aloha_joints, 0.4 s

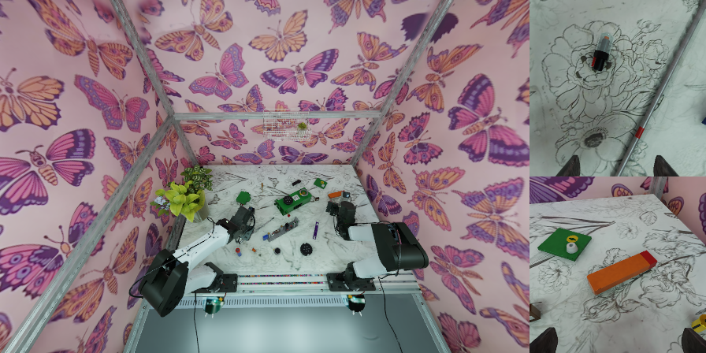R joints 2 87 19 41 18 6, 365 -341 82, 86 -28 -43, -29 -96 5, 92. L joints -33 68 35 -32 -5 -4, 226 176 68, 39 -14 -91, -45 -89 -6, 53. Camera -114 77 889, 65 0 -76, -1 -100 0
[-0.578, 1.195, 0.608, -0.565, -0.092, -0.067, 0.57, 0.035, 1.523, 0.336, 0.722, 0.320, 0.097, 1.00]

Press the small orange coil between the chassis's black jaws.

[-0.753, 1.313, 0.764, -0.872, -0.068, -0.192, 0.57, 0.035, 1.523, 0.336, 0.722, 0.320, 0.097, 1.00]
